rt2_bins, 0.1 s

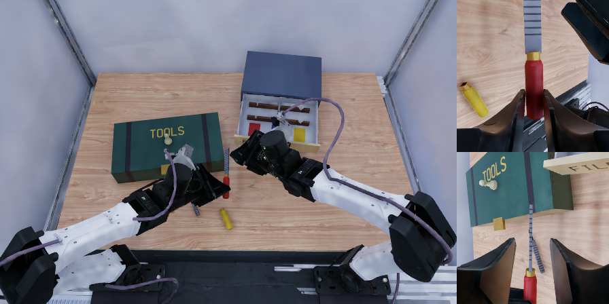R 298 -3 174, 71 48 -51, 0 -73 -68, 38. L 212 46 145, 61 -61 -50, 0 -63 77, 19. Camera -176 13 974, 52 2 -85, 1 -100 -1

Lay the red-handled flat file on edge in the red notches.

0 129 131 126 128 128 128 147 128 128 128 128 128 128 255
